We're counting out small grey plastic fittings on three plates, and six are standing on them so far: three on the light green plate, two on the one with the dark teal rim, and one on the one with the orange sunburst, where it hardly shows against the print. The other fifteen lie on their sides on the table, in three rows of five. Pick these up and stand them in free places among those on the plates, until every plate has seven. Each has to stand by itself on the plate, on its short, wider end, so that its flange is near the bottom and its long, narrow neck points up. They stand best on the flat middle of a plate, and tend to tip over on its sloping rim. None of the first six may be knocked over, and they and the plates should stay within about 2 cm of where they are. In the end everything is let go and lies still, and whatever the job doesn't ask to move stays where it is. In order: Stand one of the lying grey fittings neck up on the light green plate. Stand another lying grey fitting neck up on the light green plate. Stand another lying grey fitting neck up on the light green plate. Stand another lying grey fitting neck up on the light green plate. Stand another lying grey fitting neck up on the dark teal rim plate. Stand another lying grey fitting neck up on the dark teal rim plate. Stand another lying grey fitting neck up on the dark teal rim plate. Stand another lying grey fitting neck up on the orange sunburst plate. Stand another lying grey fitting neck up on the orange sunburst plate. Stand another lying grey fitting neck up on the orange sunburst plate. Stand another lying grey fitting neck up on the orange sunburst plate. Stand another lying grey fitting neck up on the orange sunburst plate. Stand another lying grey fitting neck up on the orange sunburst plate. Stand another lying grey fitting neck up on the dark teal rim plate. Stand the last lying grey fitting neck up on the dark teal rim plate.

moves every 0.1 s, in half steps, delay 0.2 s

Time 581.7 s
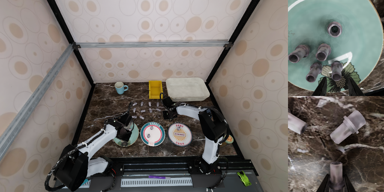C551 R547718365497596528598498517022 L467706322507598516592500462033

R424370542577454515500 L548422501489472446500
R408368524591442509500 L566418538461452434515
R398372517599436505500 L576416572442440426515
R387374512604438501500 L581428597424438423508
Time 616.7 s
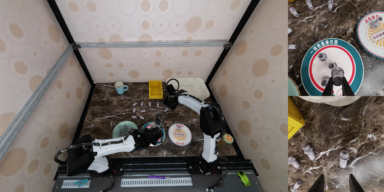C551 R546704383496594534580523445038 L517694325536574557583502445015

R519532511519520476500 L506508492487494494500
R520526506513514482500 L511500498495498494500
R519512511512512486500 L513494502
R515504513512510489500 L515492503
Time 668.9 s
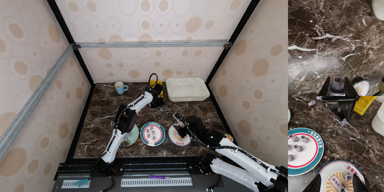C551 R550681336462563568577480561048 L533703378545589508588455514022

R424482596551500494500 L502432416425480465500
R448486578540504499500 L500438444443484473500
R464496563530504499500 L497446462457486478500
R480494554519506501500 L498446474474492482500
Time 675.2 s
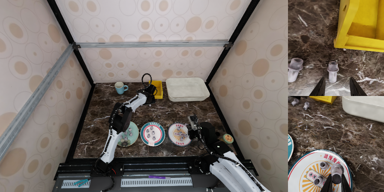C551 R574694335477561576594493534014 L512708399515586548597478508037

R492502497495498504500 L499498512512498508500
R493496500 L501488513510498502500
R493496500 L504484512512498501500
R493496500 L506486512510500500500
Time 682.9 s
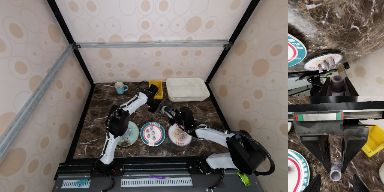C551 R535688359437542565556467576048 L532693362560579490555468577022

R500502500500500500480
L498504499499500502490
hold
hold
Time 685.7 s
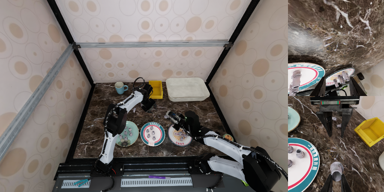C551 R542686346439547563555469577014 L516700370546589498575463556036

R583586370465504483500 L333508562545592565500
R567588393467504484500 L360516558531584558500
R551582416467502484500 L384530551518576554500
R531568451465502483500 L424542532506560543500
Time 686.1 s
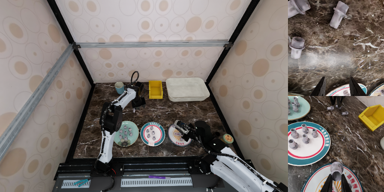C551 R554689329442553562556472578014 L492703379521597507597478513036

R518558471464502482500 L451540517499546533500
R508540481472500488500 L476516510500530522500
R505518489485500494500 L486496510504520512500
R503496495 L491484506504512508500
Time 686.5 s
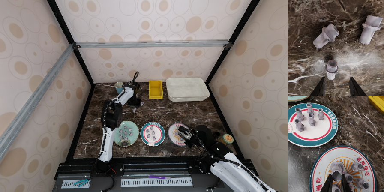C551 R558696322446563556556477580014 L481710384507600506599494488036

R501492496 L494482505505506506500
R501494496 L494482505504504505500
R501494496 L494482505504504505500
R501494496 L497484505505502503500
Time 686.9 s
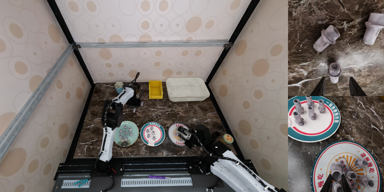C551 R559699321449568552555480581014 L480712385504600505598497481036

R498496496 L498490503
R498498496 L498492499
R497500498 L500492500
L501492498
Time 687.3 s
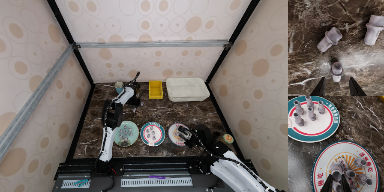C551 R559698321449568552555480581014 L479711385502600507598499480036

L503494499
L503494499
L501494498
L501494498
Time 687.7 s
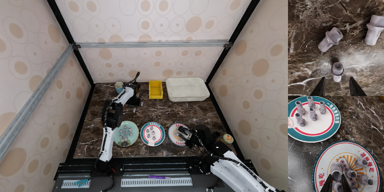C551 R559698321448568551555481581014 L479711385502600507598500480036

L501494498
L503494499
hold
hold
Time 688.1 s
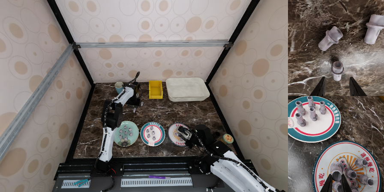C551 R559698321448568551555481581014 L479710385502600507598500480036

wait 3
R499518504484500491500 L500512500497500501500
R496536509468500483500 L500522500494502501500
R495548511460500480500 L500534500493502503500
R496548512462500481500 L500544500491502503500
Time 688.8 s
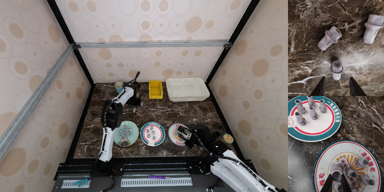C551 R559700321450572548555484582014 L479710385502600507598500479036

R498528506478500490500 L500552500488502504500
R498506506493500495500 L500560500488502504500
L500556500488502504500
L499548497491502503500
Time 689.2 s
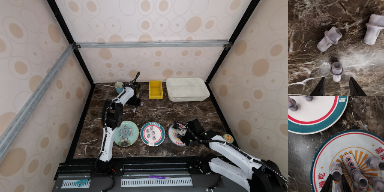C551 R558707322458585531554495584014 L479711385502600507598500479036

L500538500492502502500
L500534500493502503500
R505508496497500498500 L500534500493502503500
R506518492491500496500 L500534500493502503500
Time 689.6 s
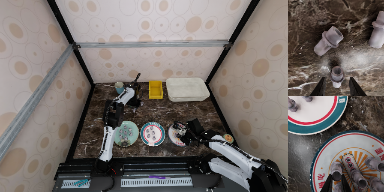C551 R558707323458585531554495584014 L479714385501600504598500479036

R504522491489500495500 L500534500493502503500
R505522489487500494500 L500534500493502503500
R505514493491500496520 L500530500493502503478
R503508495495500497520 L500516500496500502478
R503500495500500500513 L501502503500500500487
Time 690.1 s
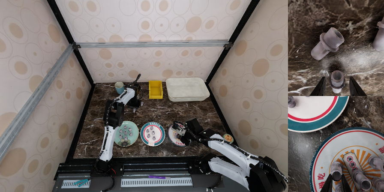C551 R558709322459587529553497584014 L479716385500600503598500479036

R503492495505500503500 L500498500500500500493
R505488493509500504500 L499490497500500500493
R506492492509500504500 L501482498503500499493
R508490488511500505500 L517462490504492491504
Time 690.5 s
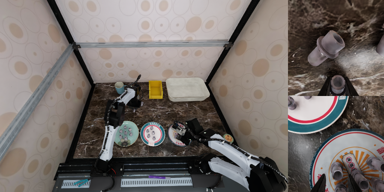C551 R558708322459586530553497584034 L479718385500600501598500479022

R507490486513500506500 L531442483504484483500
R485436521537500521500 L556418466497460466490
R462386554559500534500 L576394458491440450490
R437376573565498543514 L593386443476422440504
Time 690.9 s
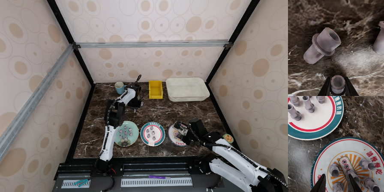C551 R557701324453578541554489583034 L481717384502600501598498482022

R421378579563498546514 L602388434462414432500
R406404583550496544508 L610404423444414434500
R401426590540498540500 L615416414430416437500
R402456595528500534500 L614426416421424445500
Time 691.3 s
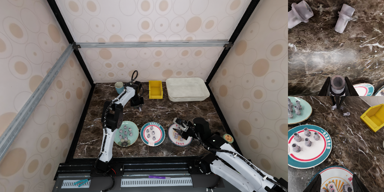C551 R548684333439552560556475579047 L494704378527596498595473516022

R401464597524502532500 L609432417418432453500
R410464591523502530500 L591440429424444462500
R417468584522502528500 L574452442430454468500
R439484563517504521500 L548466458443464477500
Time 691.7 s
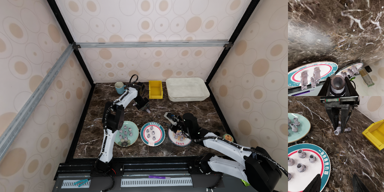C551 R536686343433545559555476580048 L508699369549586484577465553022

R456500545510504514500 L529480469453474484500
R464504538506504509500 L516488477466482489500
R465504539503502507500 L510494482476488493500
R474498531504502505500 L506496485482492495500
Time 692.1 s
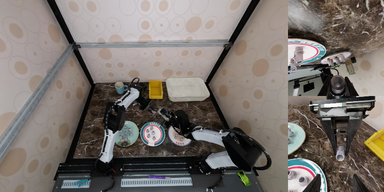C551 R524689354430538560556477580048 L517694364562574475561473574022

R485494519504502505500 L505496486485496494500
R493492507504502505500 L505498486486496495500
R494492505504502505500 L505498486487496494500
R494492505 L504498488489498495500
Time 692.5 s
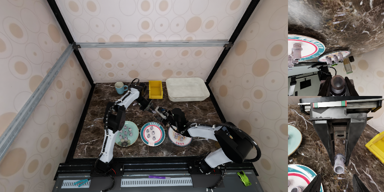C551 R521690358430538560556478579048 L517694364563573474559475577022

R494494505 L501498491492498497500
R495496504 L501496496
R498498503 L499498497498500499490
R501498503
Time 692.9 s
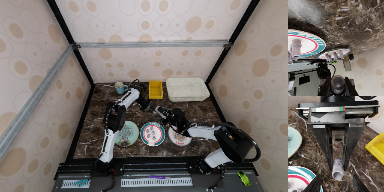C551 R521689358430537561557477579048 L518693362565570472558478579022

L497500501500500500504
hold
hold
L497500501500500500490
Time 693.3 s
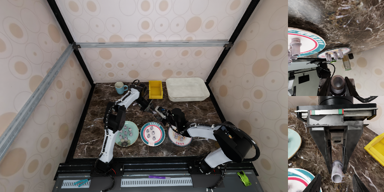C551 R520689358430535562558477579048 L518693362566569471557478579022

R500502500498500499461
R500502500498500499461 L498500499500500500504
R501502498498500499480
hold
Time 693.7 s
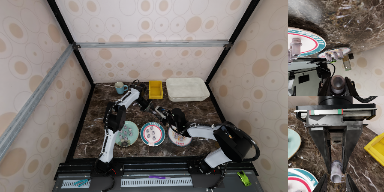C551 R520689358430535562558477579022 L518693362566569471557479579022

L500500500502500501490
L500500500502500501504
R502500501500500500505
hold
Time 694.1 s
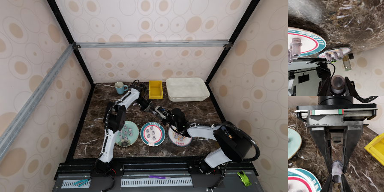C551 R520689358429535561557478579014 L518693361566569471557479579022

L499498502502500501490
hold
L499498502502500501504
hold
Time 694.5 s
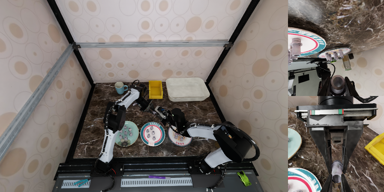C551 R520689358430536561557478579014 L518694361566569471557479579022

L499498502502500501490
hold
L499498502502500501504
hold
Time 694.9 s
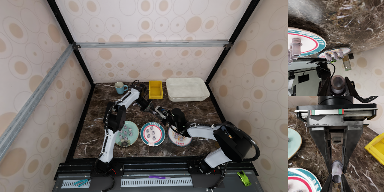C551 R520689358430536561557478579014 L518694361566569471557479579022

L499498502502500501490
hold
L499498502502500501504
L499498502502500501517
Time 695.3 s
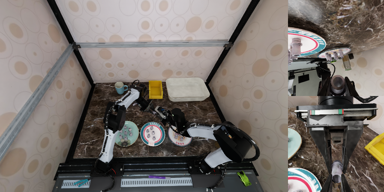C551 R520689358430536561557478579014 L518694361566569471557479579022

L499498502502500501517
R502496497 L492498509503498499511
R506494492 L487496515
R523510477491504496500 L473500532525510495500
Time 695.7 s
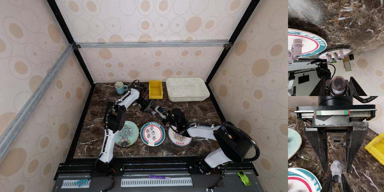C551 R520689358430536561557478579014 L518694362565570471557480579037

R542526464481510492500 L457504551547524496500
R563530448470516491500 L448506564574544495500
R574536439459522489500 L447504570594560497500
R586536433453528487500 L446502574607576504500
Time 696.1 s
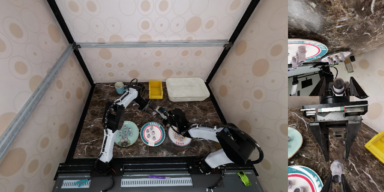C551 R523689356431538561558479579014 L513695365563573475562472574037

R595538430448534484500 L441498581615586509500
R606552425443536480500 L434498588616594515500
R612564419440538478500 L428498596616598522500
R614572416438542474500 L427504602613602530500
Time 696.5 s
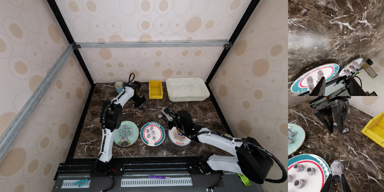C551 R531686349437546562565488575014 L505698373557581487578451539037

R614574413437542471500 L428506608610606538500
R601566424440540471500 L431512606600606542500
R589552438444536471500 L434518605590602545500
R566538458453530473500 L447528594572590543500
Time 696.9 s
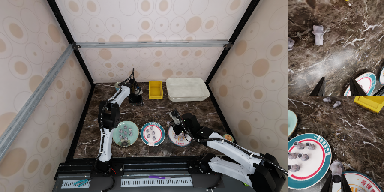C551 R544690339451565559577500564014 L494700384545589504587457476037

R550536467459524474500 L456546581558578540500
R533536477465516476500 L473552559539560532500
R524534483470510479500 L488550542526546523500
R517524485480506486500 L496534534517530514500
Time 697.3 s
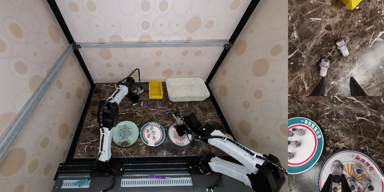C551 R553694334469582548586503551014 L484703396531593519568492427037

R516516487488504489500 L501520530514518507500
R517512485491504492500 L505510528513510502500
R516512487493504493500 L506506526512506501500
R514510487493504493500 L506506526511504498500
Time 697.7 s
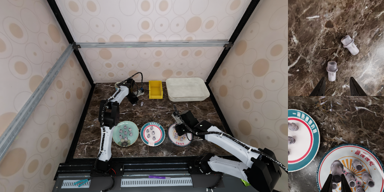C551 R554696334474587542587503549014 L482708397527594519557501418037

R512510489495504494500 L506508523508504498500
R511508491493502495500 L505508521507502497500
R507506493 L505508513
R503504495 L504504508
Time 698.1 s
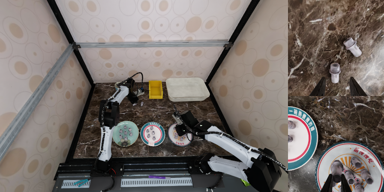C551 R555697333476588541588502547014 L482708399527594522556503417037

L504500505
L503498502
hold
hold
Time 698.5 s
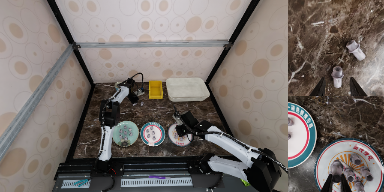C551 R556697332477589540588502547014 L483709401527593523555504417037

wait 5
R498518503493500495500 L499510497
R497536508485500490500 L497522498494500501500
R496548509480500486500 L496534499493500503500
R497548508480500486500 L496542499491500503500
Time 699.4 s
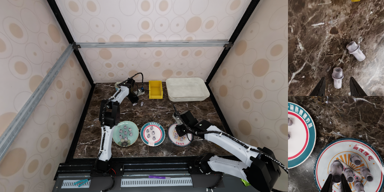C551 R556699332478590538588501547014 L483709401528593523555504417037

R497526505490498493500 L493540495491500503500
R498510503 L495530497493500503500
L493518495
L494512498
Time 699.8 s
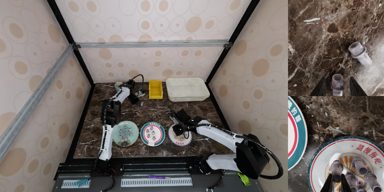C551 R556706333485595528589500546014 L483715401527594519555501417037

L494508498
L494506498
R499508497497498498500 L494506498
R502518494493498495500 L494506498
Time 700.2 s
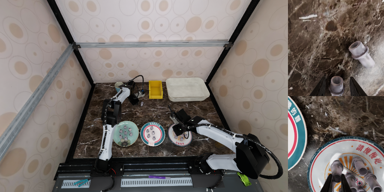C551 R556706333485595529589500546014 L483717401527595518555501417037

R503522492492500494500 L494506498
R503522492492500494500 L494506498
R502514494495500497520 L494506498499500502477
R501508496497500498520 L497508498499500502477
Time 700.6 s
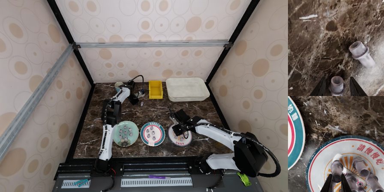C551 R556707333487595526588500547014 L483717401527595519555501417037

R499498497500500500513 L498506496497500501487
R499492497503500502500 L498506496497500501494
R499484497507500505500 L498496496499500502494
R501476496510500507500 L501486496502500501494
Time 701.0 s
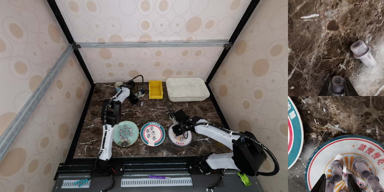C551 R556708333487596526588500547033 L482717401527594519555501417022

R497458501519498511500 L519464476494492488504
R495448504525496513500 L538440456486484478500
R478422528549488510500 L562416428466464457500
R462402551570480507500 L579390411451448441500
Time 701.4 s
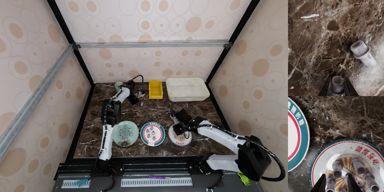C551 R555702334482593533588500547033 L483717400528594518556499417022

R436396558590472499515 L598374400434438434500
R424398557601470492515 L612368391419434431500
R407412553602474483507 L619382381402436437500
R398416556601482477500 L621394375389438442500
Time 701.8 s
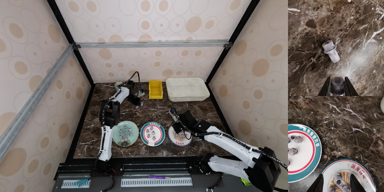C551 R547688340471576558582488556044 L491709390546589505570467437022

R390440557590494475500 L614408375384446453500
R389464555580504473500 L606416382383454462500
R409486551563512476500 L588430398393464475500
R423488551554518482500 L572446414403470482500
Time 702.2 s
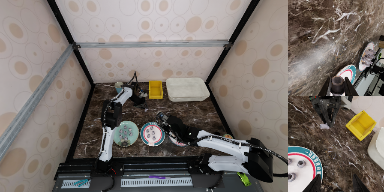C551 R529683345467551580567453557048 L507700375568572483570430484022

R449482550543520491500 L547466440423478488500
R469488542532518496500 L530480457439482494500
R494496540521518498500 L516486470456488496500
R506500543513518499500 L512484476471494497500
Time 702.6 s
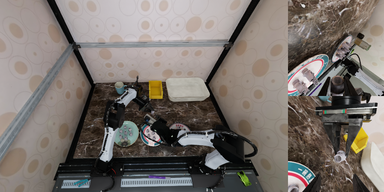C551 R517689351476538589558432545048 L517694366577556469563425521022

R508494535510516502500 L509482480481496496500
R508490523508512506500 L508482481483498496500
R505488511508508506500 L508484481485500497500
R501488506507506505500 L508484481487500498500
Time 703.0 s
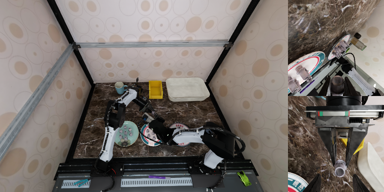C551 R516691356482535592558428539048 L518695365578553467562428531022

R502490504505506503500 L506488485488500499500
R502492504505506503500 L505490489494500498500
R502494504505506503500 L505492493
R501496503 L501494498
